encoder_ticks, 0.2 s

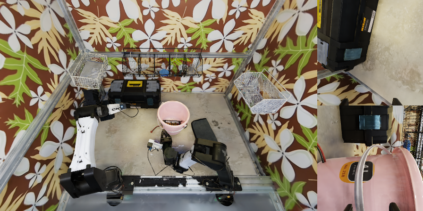R joints 70 118 40 76 63 -88, 271 29 121, 99 13 -4, 4 0 100, 33. L joints 11 74 80 -56 15 86, 338 335 279, 64 -12 -76, -76 -22 -61, 44. Camera -116 65 882, 63 0 -78, 0 -100 0
2846,3389,2505,2915,2766,1042,33,2176,2893,2958,1408,2213,3023,44

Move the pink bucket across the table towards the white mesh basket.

2873,3359,2491,2913,2796,1039,33,2175,2893,2956,1405,2215,3026,45
